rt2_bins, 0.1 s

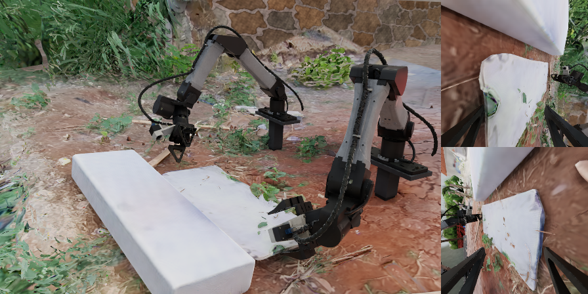R 472 -158 96, 25 77 -58, 14 -62 -77, 93. L 428 365 56, 44 -73 -53, 1 -58 81, 93. Camera 905 1028 550, -41 -85 -33, -90 44 0

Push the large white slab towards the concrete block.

0 126 129 127 128 126 125 0 133 123 126 132 125 135 0
